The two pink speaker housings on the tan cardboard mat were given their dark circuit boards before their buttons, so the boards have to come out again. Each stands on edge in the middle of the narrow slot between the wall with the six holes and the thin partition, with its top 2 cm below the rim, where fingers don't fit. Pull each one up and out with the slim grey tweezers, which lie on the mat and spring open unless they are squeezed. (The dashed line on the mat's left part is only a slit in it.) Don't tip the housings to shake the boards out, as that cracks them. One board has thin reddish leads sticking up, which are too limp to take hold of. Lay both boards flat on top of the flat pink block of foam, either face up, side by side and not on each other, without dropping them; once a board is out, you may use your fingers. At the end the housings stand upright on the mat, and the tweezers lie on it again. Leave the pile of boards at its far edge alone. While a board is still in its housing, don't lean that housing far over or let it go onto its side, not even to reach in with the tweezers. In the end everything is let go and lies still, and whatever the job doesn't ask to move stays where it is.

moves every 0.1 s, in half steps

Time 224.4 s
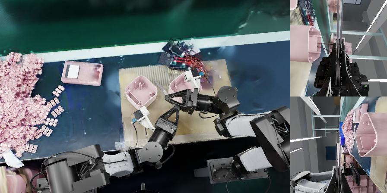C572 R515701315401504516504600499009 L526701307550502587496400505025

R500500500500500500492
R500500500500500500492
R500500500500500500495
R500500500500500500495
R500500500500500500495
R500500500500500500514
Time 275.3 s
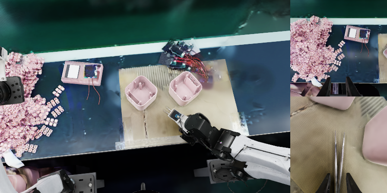C572 R533736303462577550559478578028 L409664311493589546599501512026

R519408517500504502500
R542390527493518503500
R566398527486530500500
R587416523477534494500
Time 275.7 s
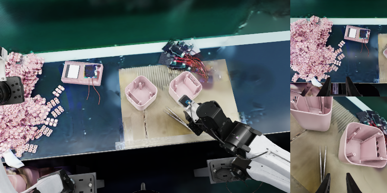C572 R538716311463573557569481570028 L409664311493589546599501512026

R598424519473536493500
R598422519472536497500
R594416520474532500500
R590416519475528502500
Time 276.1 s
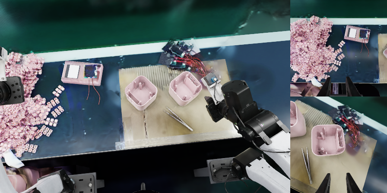C572 R555699318476577559585488551028 L409664311493589546599501512026

R586416521475526502500
R581418522475524502500
R579418524475524504500
R577416523475524506500
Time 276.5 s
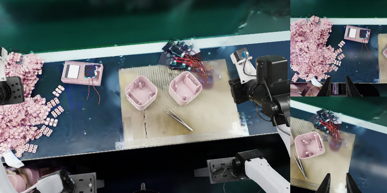C572 R570683326487582556594493533028 L409664311493589546599501512026

R577416523477526506500
R574412521476530508500
R570414520474534510500
R541452507478522508500
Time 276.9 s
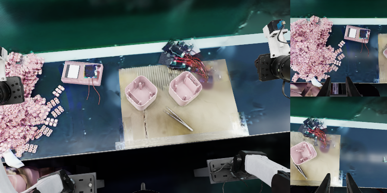C572 R584665333495585553599497515028 L409664311493589546599501512026

R516488491481512507500
R496516477483504505500
R492510485489502504500
R495504495495500505500
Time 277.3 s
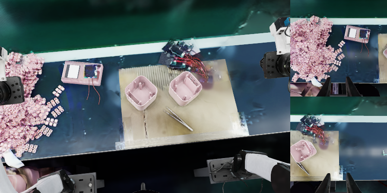C572 R586666331496588547599499511028 L409664311493589546599501512026

R494502501
R495500503
R497500504
R497500504
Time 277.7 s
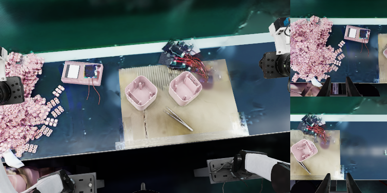C572 R585666331494589546599501512028 L409664311493589546599501512026

hold
hold
hold
hold
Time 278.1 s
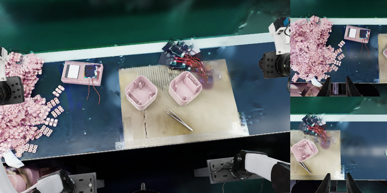C572 R585666331494589546599501512028 L409664311493589546599501512026

hold
hold
hold
hold
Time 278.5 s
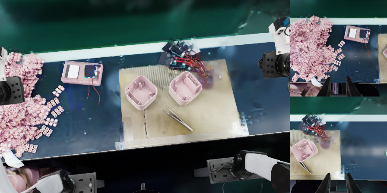C572 R585666331494589546599501512028 L409664311493589546599501512026

hold
hold
hold
hold
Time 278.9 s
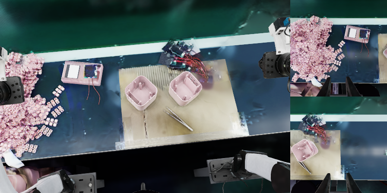C572 R585666331494589546599501512028 L409664311493589546599501512026

done
